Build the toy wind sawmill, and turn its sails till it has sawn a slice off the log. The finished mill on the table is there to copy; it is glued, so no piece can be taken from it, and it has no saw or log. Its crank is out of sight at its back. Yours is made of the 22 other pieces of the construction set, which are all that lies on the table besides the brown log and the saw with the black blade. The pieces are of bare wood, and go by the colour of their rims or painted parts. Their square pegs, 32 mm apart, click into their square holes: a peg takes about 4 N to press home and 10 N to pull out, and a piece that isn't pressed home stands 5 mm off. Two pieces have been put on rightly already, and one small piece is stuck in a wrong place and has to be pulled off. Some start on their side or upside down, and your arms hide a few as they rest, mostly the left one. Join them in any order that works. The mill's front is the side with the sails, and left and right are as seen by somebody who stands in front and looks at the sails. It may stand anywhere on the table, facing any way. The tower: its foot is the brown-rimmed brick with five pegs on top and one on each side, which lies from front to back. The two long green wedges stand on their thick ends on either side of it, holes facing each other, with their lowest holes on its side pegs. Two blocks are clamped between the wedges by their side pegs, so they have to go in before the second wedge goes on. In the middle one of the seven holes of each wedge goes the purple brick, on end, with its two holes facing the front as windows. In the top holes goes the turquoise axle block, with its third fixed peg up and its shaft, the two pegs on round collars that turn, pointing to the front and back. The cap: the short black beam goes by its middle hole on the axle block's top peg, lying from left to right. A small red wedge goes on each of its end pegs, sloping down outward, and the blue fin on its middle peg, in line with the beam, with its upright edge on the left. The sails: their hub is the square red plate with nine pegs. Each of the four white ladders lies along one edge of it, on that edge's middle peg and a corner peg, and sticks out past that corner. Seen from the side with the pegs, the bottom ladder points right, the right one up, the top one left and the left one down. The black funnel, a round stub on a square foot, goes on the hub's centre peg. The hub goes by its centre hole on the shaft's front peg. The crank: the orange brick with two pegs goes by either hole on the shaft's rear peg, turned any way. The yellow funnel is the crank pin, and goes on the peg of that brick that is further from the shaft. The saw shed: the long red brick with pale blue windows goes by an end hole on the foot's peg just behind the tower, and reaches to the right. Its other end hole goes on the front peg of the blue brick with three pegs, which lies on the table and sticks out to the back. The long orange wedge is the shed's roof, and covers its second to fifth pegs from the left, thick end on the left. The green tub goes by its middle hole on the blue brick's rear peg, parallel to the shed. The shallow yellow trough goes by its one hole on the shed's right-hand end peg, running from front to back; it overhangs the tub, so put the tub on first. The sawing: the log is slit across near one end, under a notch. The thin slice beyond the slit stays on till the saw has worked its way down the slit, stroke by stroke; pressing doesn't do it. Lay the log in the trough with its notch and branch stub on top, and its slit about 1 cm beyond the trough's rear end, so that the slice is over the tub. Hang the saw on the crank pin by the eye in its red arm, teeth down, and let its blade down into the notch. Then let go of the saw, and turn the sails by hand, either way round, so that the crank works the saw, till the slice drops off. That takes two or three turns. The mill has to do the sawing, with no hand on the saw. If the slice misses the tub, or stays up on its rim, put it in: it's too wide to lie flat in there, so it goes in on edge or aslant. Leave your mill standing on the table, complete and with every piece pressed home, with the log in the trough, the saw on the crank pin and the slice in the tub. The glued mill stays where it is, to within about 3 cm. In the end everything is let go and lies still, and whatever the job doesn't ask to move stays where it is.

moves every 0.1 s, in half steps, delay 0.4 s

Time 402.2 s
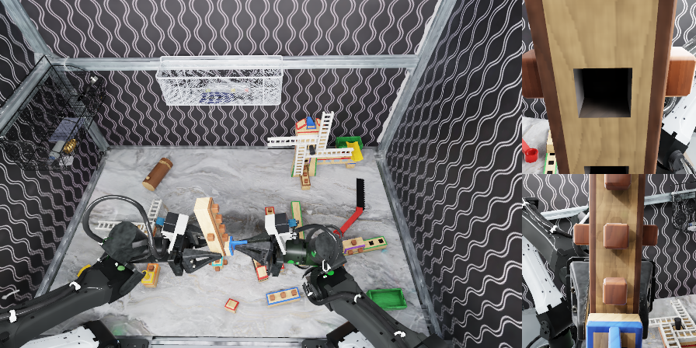C552 R485650316401484504502513599005 L476653318600490501499485401036

L499498496
L499498496
L499498496
hold
L499498496
L499498496
hold
R502498501 L497498497
R504498501 L494498498
R506498502 L494498498
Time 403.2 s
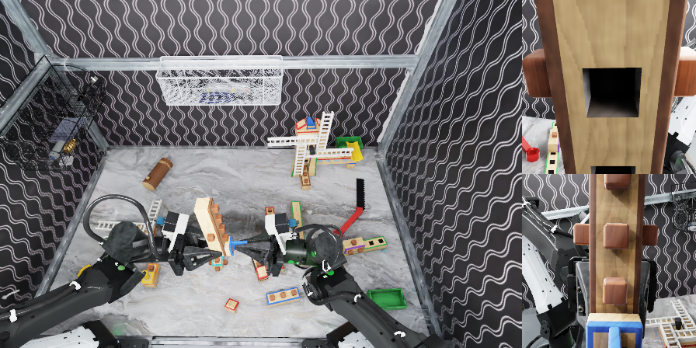C552 R485650316401484504502513599005 L476653318600490501500484401032

R508498502 L493498496
R510498501 L493500496
R512498501 L491500495
R514498502 L488500497
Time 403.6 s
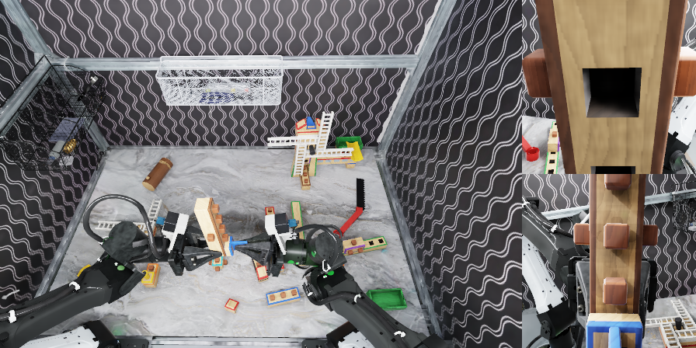C552 R485650316401484504502513599005 L476653318600491501500484401032

R516496502 L486500496
R516496502 L486498498
R518494503 L484498500
R520494503 L482498499
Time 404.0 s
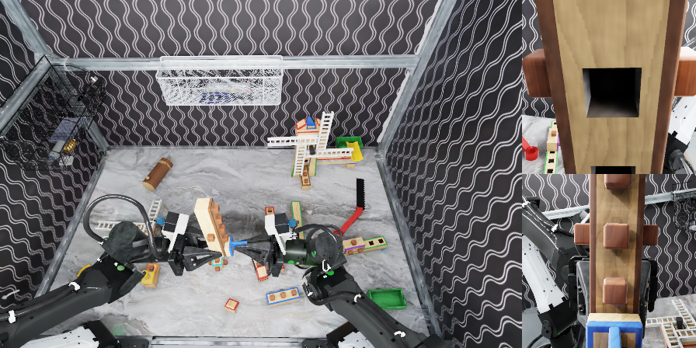C552 R485650316401484504501514599005 L476653318600491501499484401032

R522492504 L479496501
R524492504 L477496500
R526490505504504501495 L477494500505500495490
R526490505506504502495 L477496500505498495490
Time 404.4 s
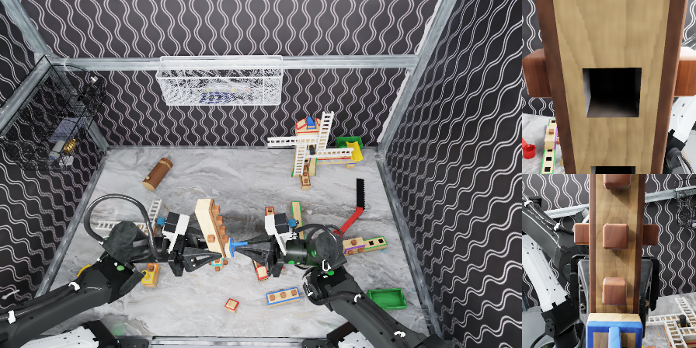C552 R485650316401484503500515599005 L476653318600491500499483401032

R526490505506504502495 L477494500505498495490
R526490505506504502495 L477494500505498495490
R526490505505504503495 L477494500505498495490
R526490505505504503495 L477494502505498495490
R526490505506506502495 L477494502505498495490
R526488505508506502495 L477494502507498496490
R526488505508506502495 L477494502507498496490
R524488504508506502495 L477494502507498496490
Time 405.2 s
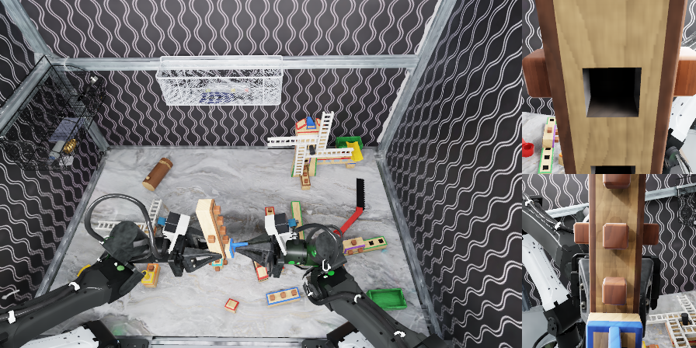C552 R485651315401485502500516599005 L476654317600492500498482402032

R524488504508506502495 L477494502507498496490
R526488505508506502495 L477492502507498496490
R526488505508506502495 L477492502507498496490
R524488504508506502495 L477492500507498496490
R528488505508506502495 L475492502507498496490
R529488506508506502495 L473494501507498496490
R530486504508506502495 L473494501506498491490
R530486504508506502495 L473494501507498488490
R530486504508506502495 L473494501507498488490
R529486506509506505495 L473492501509496488490
R517486498507502504495 L483490495508500494490
R501498488500494500495 L494492492506502502490
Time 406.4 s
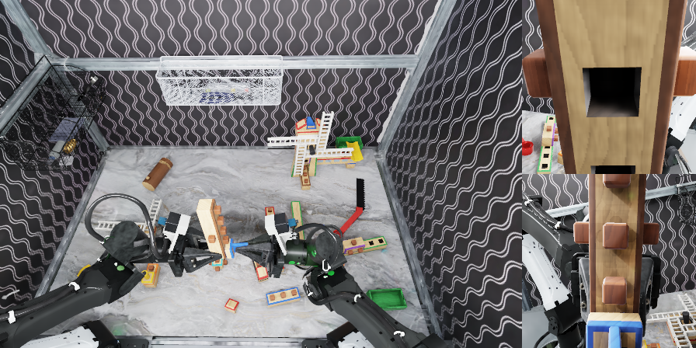C552 R485651315401485502500517599005 L476654317600492500498481402032

R499504489497494497495 L496496499503500505490
R498506491497494497495 L499500504501498511490
R498506493 L502498509502496509490
R499506498 L501496511505496505490
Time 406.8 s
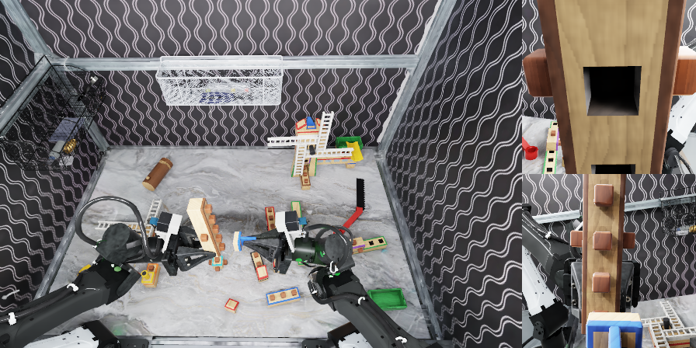C552 R490649318402482508506512599005 L472653318599489500498484401032

R498506499 L501500513504494499490
R498504501 L501502513504494493490
L501498513504494493490
L499502510502494494490
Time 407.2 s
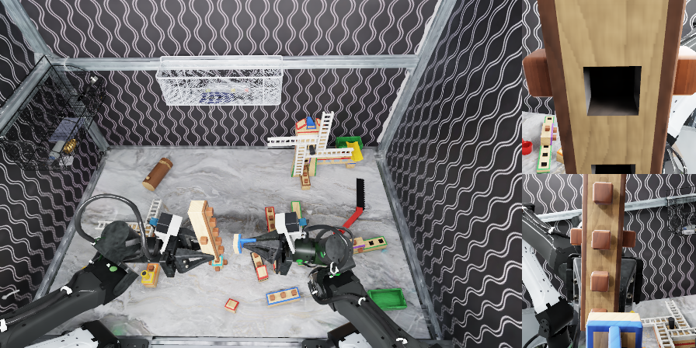C552 R490649317402483505503512599005 L472653316600492498496483401032

L499506510499494498490
L500508508499494498490
L499510510496494499490
L500510508496494499490
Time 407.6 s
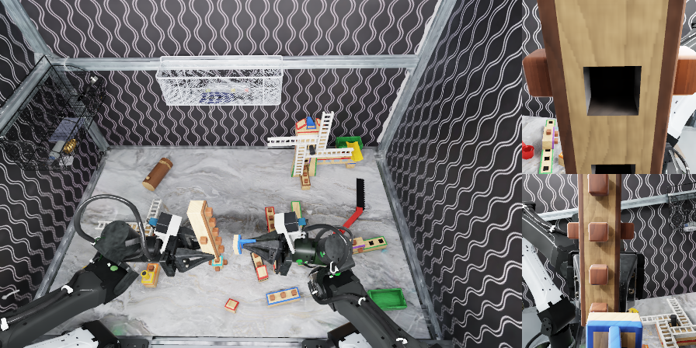C552 R490649317401484505503513599005 L472652316600491497496486401032

L500506508
L501502504
L499500502
hold
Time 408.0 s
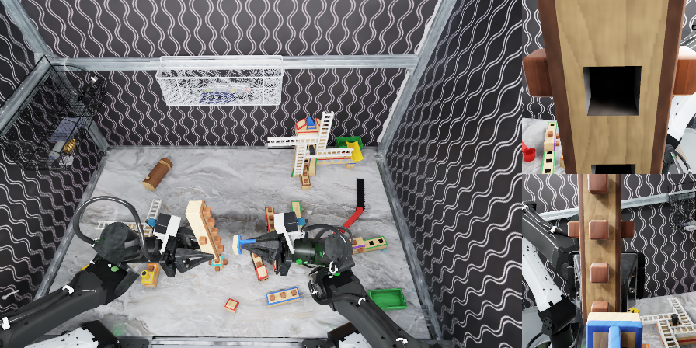C552 R490649317401484505503514599005 L472652317599490498497486401032

hold
hold
L501478498
L501452498
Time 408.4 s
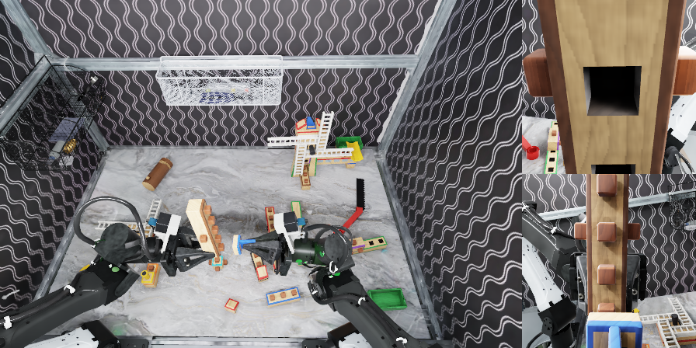C552 R490649317401484505503514599005 L472653318599490500499485401032

R502498501 L498438516497488503490
L494424531495476505490
R500474500 L486440544491464510490
R500452500 L480466551487456517490
R493444519490506499495 L473488553484452523490
R486444536480510497495 L466496551485450527490
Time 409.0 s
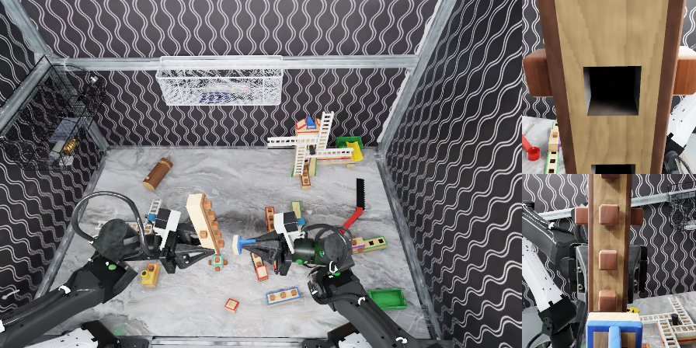C552 R489649317401484505503514599005 L472650318600490501500483401032

R477478554465516493495 L456500542486450527490
R474508567456522488495 L449500536490452530490
R473526571450526485495 L439504525491452533490
R475526572453528483495 L433506519493454535490
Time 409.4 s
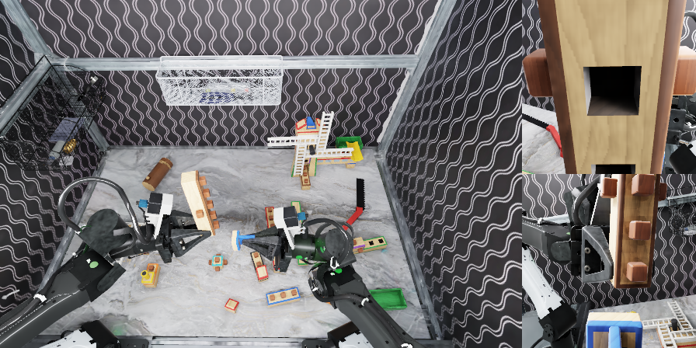C552 R489644318401484506503515599005 L469641325597496523522479405032

R478516567457530482495 L425510511492456537490
R482512561460532481495 L418512503494458538490
R488512553461532477495 L413514493494460540490
R492514545462532473495 L409516486495462540490
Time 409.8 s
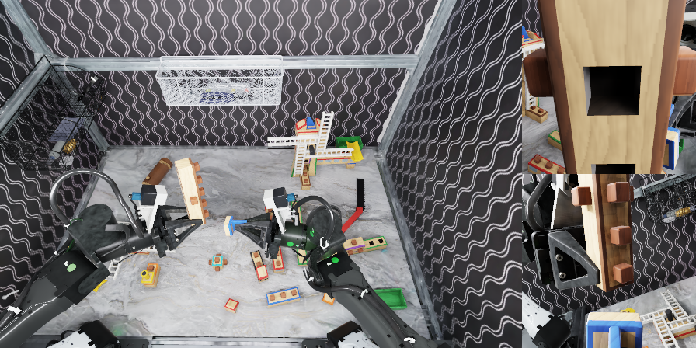C552 R484643326402491517513534593005 L463641331588511546547477415032

R500518537465532470495 L412514483495466540490
R505522528465532468495 L416512480496470538490
R513528520468532465495 L429510479498476532490
R519528513469532463495 L440508478499482529490
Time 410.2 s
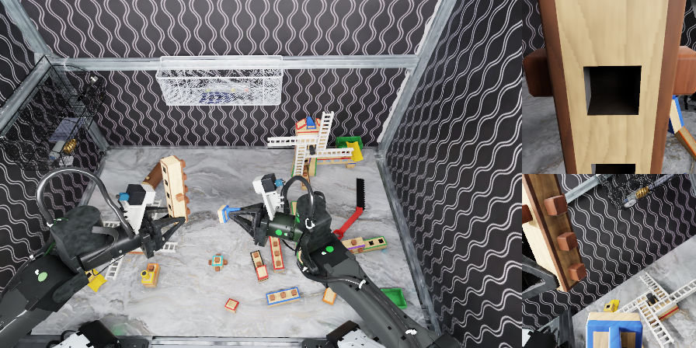C552 R480644335405505531530549582005 L451642332573526563568484428032

R525534509472530459495 L460504481499490520490
R528540503472528457495 L477494486501496513490
R531552500473524455495 L489484489505500505490
R534558497473522453495 L496486491503504503490
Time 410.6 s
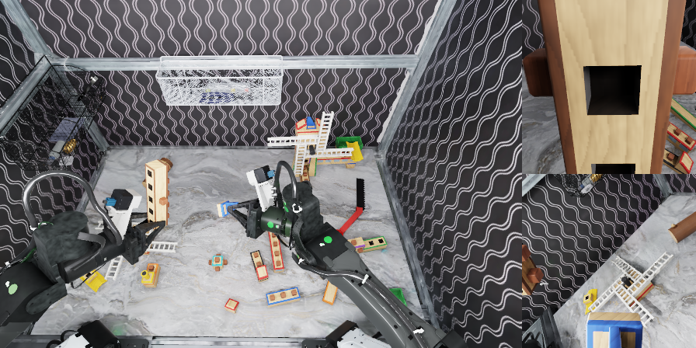C552 R479646339413525542549555568005 L440644330557539572580494440032

R536564495475520454495 L498482491506504502490
R535566493478516453495 L498482491506504502490
R533572492478514453495 L500482494504504501490
R531574494478512453495 L500484494
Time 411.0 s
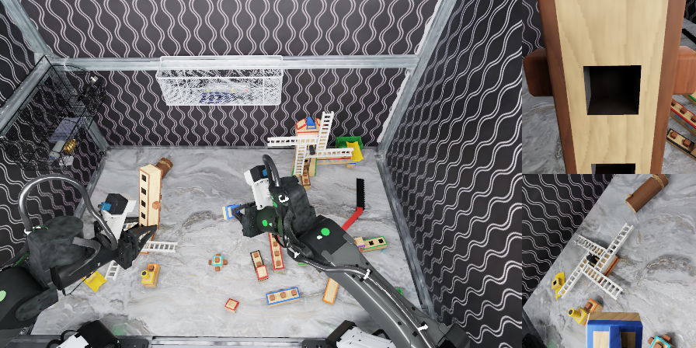C552 R481651340426548548568551553005 L436646329551543574583498444032

R528580495479508455495 L501492496
R528584497478506457495
R521558497485504469495 L501504498
R518556496487502470495
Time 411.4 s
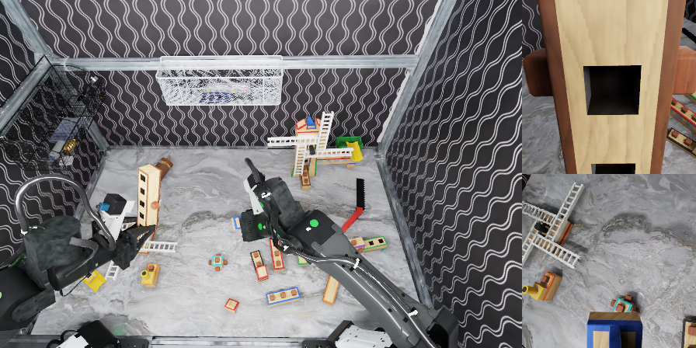C552 R485663340445570545582539541005 L436644328552542575582500443032

R516558496487500470495
R511552497488500474495
R516562494485500471495
R519560493485498471495
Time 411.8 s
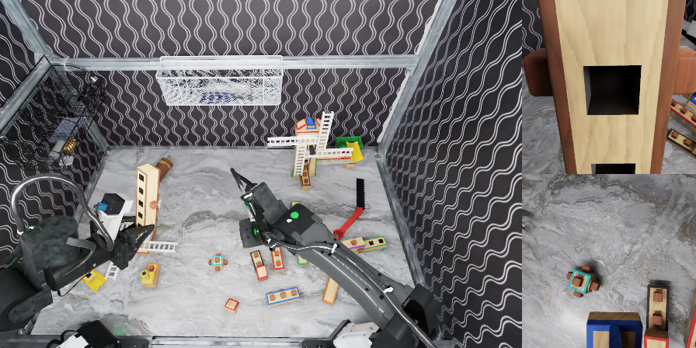C552 R488677339463585537591525534005 L436643328552542575582500443032

R519554491488498474495
R520552489488498474495
R518544488489498478495
R520544487489498478495
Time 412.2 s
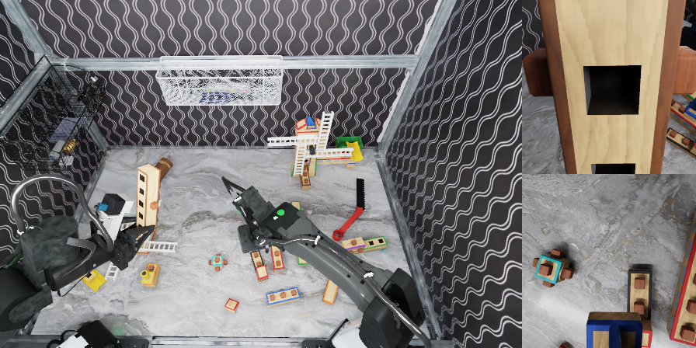C552 R490687338476592531594514532005 L436643327552542574582500442032

R520542487489498480495
R516538488492498485495
R514534487494498490495
R511532489496498493495
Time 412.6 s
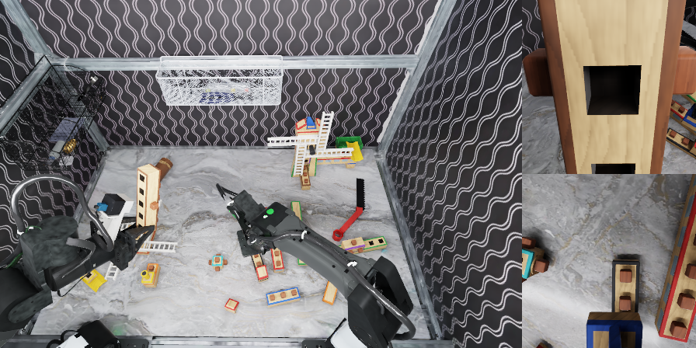C552 R491693338485595527595506532005 L436643327553542574582500442032

R506528493497498495495
R502524499
R501524498
R501522498
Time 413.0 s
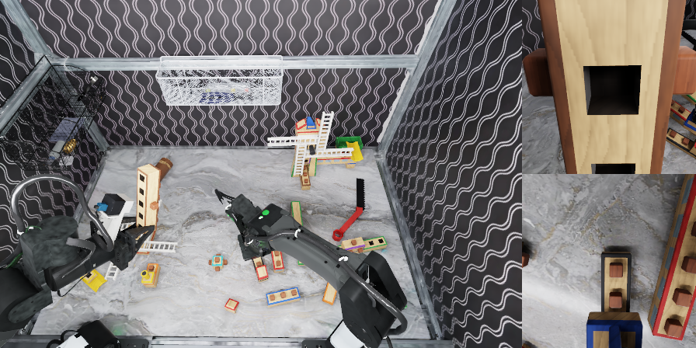C552 R493699337492597523595501532005 L436643327553542574582500442032

R503518497
R501512498
R503510497
R503510497
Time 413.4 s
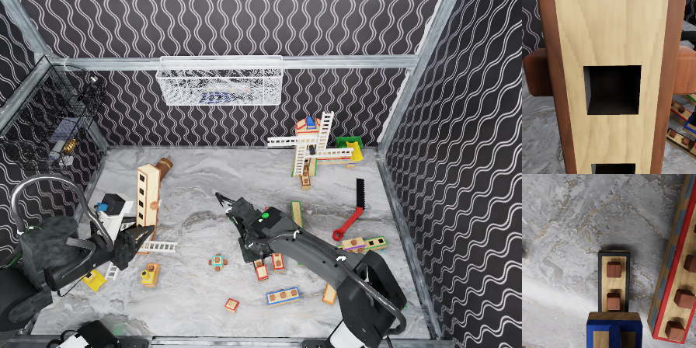C552 R493701337492597523595500532005 L436643327553542574582500442032

R503510495
R503510495
R503508497
hold
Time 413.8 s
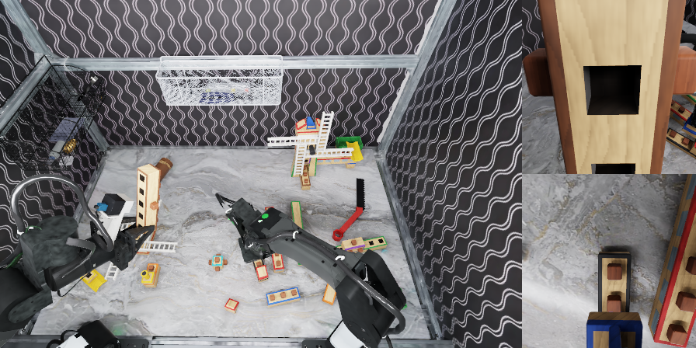C552 R493702337492597523595500532005 L436643327553542574582500442032

hold
hold
hold
R500506500
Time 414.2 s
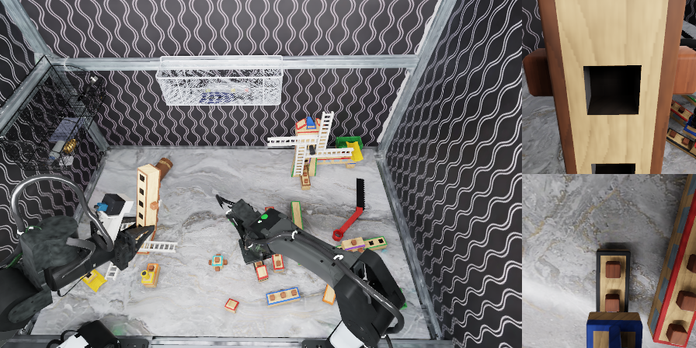C552 R494703336493597522595499532005 L436643327553542574582500442032

R498512499
R498510499
R498512499
R498512499
R498514499
R498514499
R498510501
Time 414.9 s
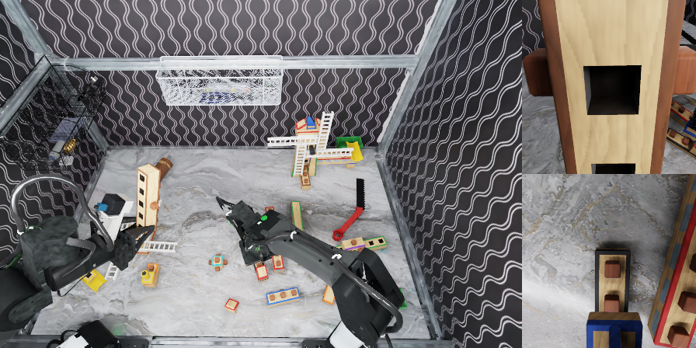C552 R494705336493597522594499533005 L436643327553542574582500442032

R497508503
R497504503
hold
hold
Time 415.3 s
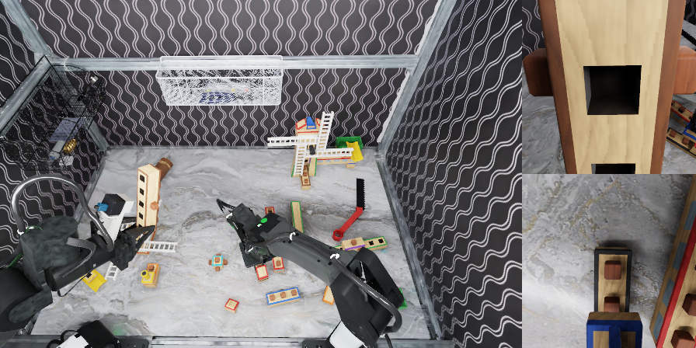C552 R494707335494597522594499533005 L436644327553542574582500442032

hold
hold
hold
R500502500
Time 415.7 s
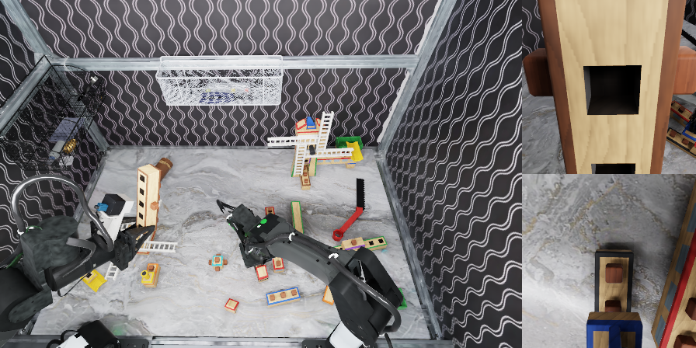C552 R494708336493597522594499533005 L436644327553542574582500442032

R501504498
R501506498
R501506498
R498504499
R498504501
R498504501
R500504500
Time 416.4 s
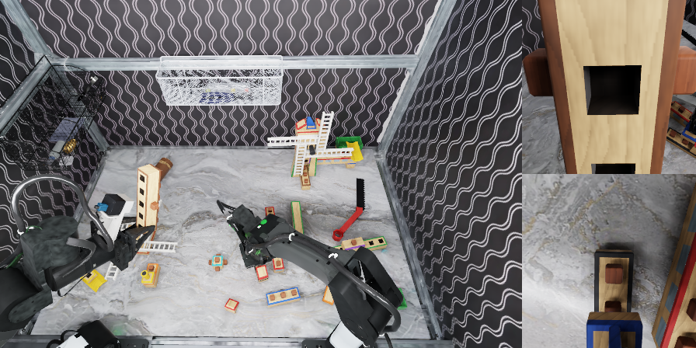C552 R494709336493597522594499533005 L436644327553542574582500442032

R500504500
R500504500
R498504499
R498504499
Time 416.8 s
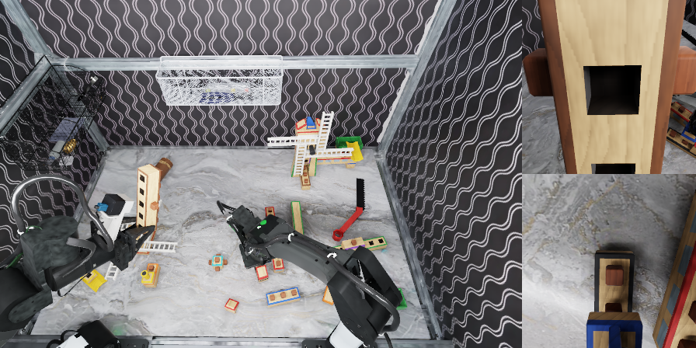C552 R494709336493597522594499533005 L436644327553542574582500442032

R498504499
R500504500
R500504500
R500504500
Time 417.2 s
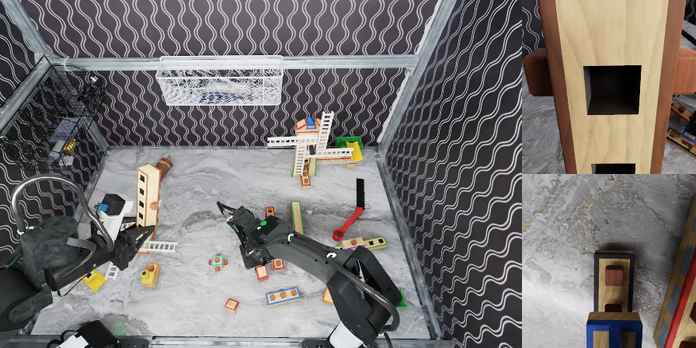C552 R494710336493597522594499533005 L436644327553542574582500442032

R500504500
R500504500
R500506500
R498504501
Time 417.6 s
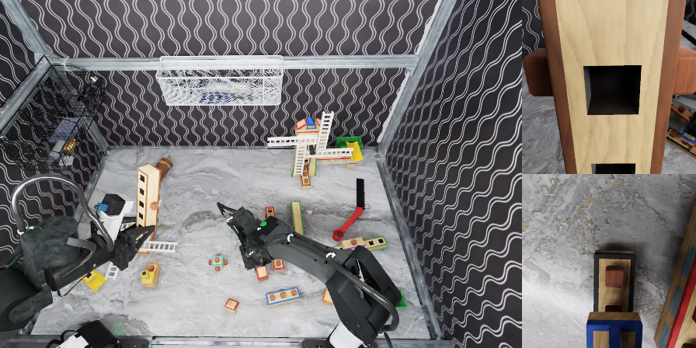C552 R494711335493597522594499533005 L436644327553542574582500442032

R498504499
R498504499
R500504500
R500504500
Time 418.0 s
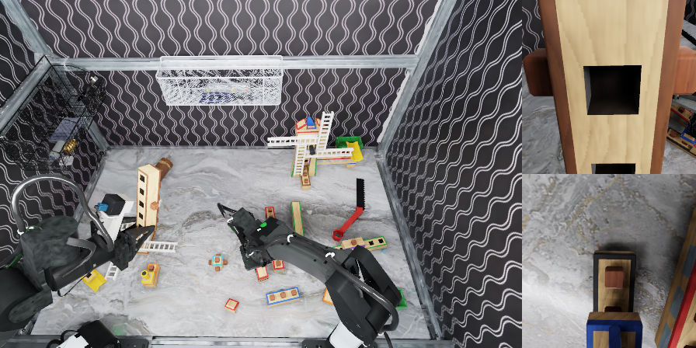C552 R494712335493597522594499533005 L436644327553542574582500442032

R500504500
R500504500
R500504500
R500504500
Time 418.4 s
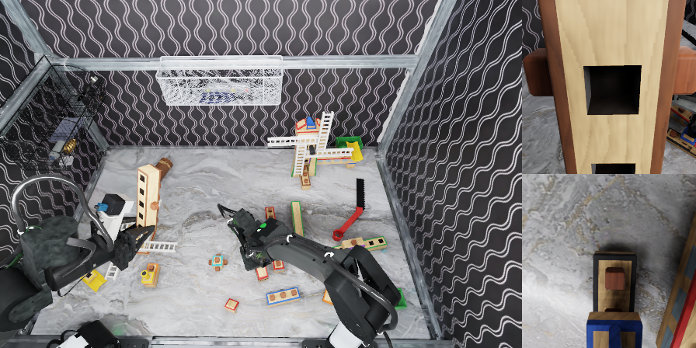C552 R494712335493597522594499533005 L436644327553542574582500442032

R500504500
R500506500
R500506500
R500506500
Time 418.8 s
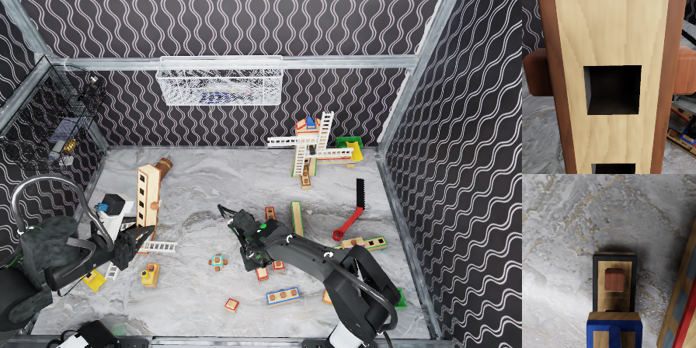C552 R494713335493597522594499533005 L436644327553542574582500442032

R498504499
R498504499
R500504500
R500504500
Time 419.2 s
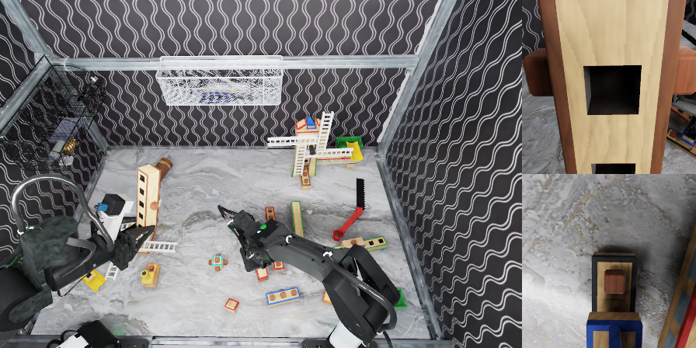C552 R494714335493597522594499533005 L436644327553542574582500442032

R500504500
R500504500
R500504500
R500506500
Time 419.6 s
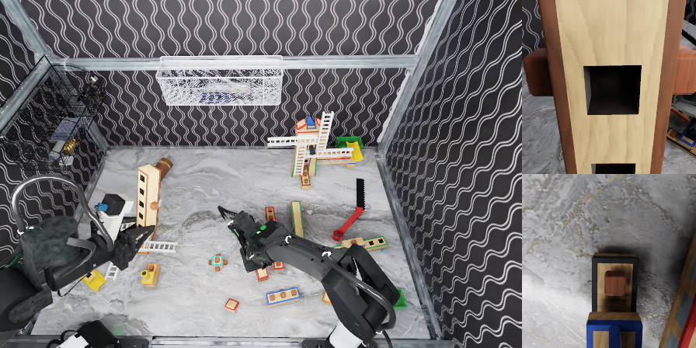C552 R494715335493597522594499533005 L436644327553542574582500442032

R499506502
R499506502
R499506502
R500506500
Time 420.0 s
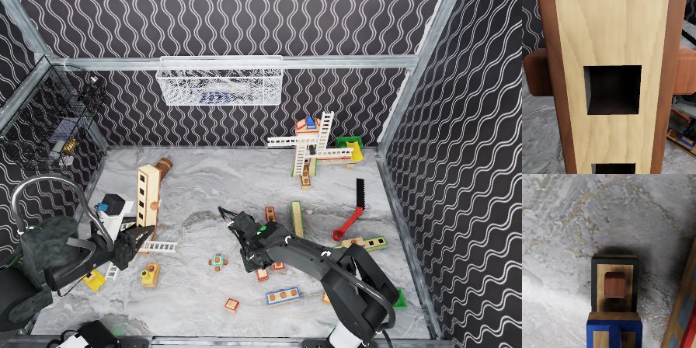C552 R494715335493597522594499533005 L436644327553542574582500442032

R500506500
R500506500
R500506500
R500506500
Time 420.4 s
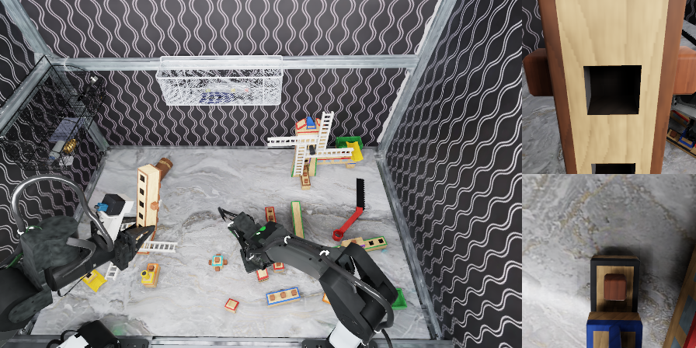C552 R494716335493597522594499533005 L436644327553542574582500442032

R500506500
R500504500
hold
hold
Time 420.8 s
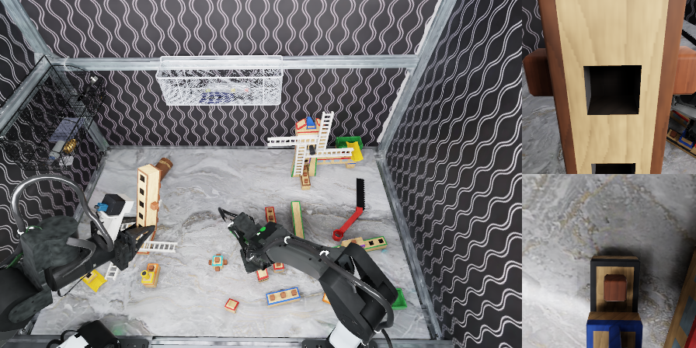C552 R494716335493597522594499533005 L436644327553542574582500442032

hold
R501504498
R503506497499500498495
R503508495
R506508493497500497495
R506508491
R507510489495500497495
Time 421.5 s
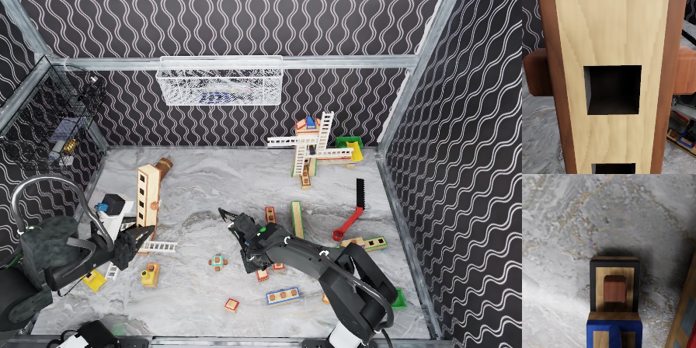C552 R494717335493597523594499533005 L436644327553542574582500442032

R509510488493500496495
R510512486493498494495
R512514485491498494495
R513516483491498494495
R515518481489498493495
R516520479489498493495
R516520479489498493495
R516520479489498493495
R516520479489498493495
R516520479489498493495
R516520479489498493495
R516520479489498493495
R516520479489498493495
R516520479489498493495
R516520479489498493495
R516520479489498493495
R516520479489498493495
R516520479489498493495
R516520479489498493495
R512516485491498494495
R509512490495498497495
R506506493497500497495
R502502499498500499495
hold
R502502499
R502502499498500499516
R502502499498500499516
R502502499498500499513
R501496498
R501494498
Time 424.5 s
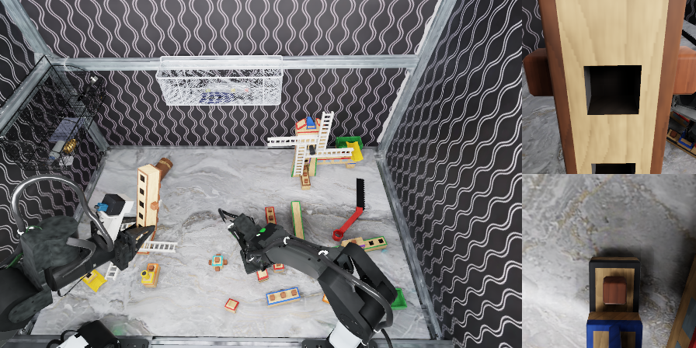C552 R494717335493597523595499533006 L436644327553542574582500442032

R501494498
R503490497
R504484493
R505472491
R505462489500500500500
R503448488
R500436492
R495432495
